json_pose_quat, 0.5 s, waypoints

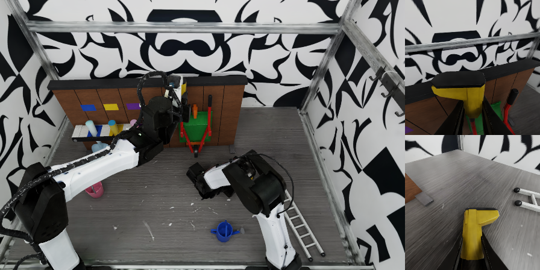R 354 -211 13, 54 -68 -49, -77 -64 3, 28. L 466 -1 345, 97 -24 -7, -24 -97 -5, 28. Camera -127 -58 870, 63 -2 -78, 0 -100 2
{"right": {"position": [0.354, -0.211, 0.013], "rotation": [0.227, 0.784, -0.362, 0.451], "gripper": 0.028}, "left": {"position": [0.466, -0.001, 0.345], "rotation": [0.064, 0.723, -0.106, 0.680], "gripper": 0.028}}

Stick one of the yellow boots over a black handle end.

{"right": {"rotation": [0.227, 0.784, -0.361, 0.451], "gripper": 0.021}, "left": {"position": [0.467, 0.004, 0.358], "rotation": [0.069, 0.703, -0.081, 0.703], "gripper": 0.021}}
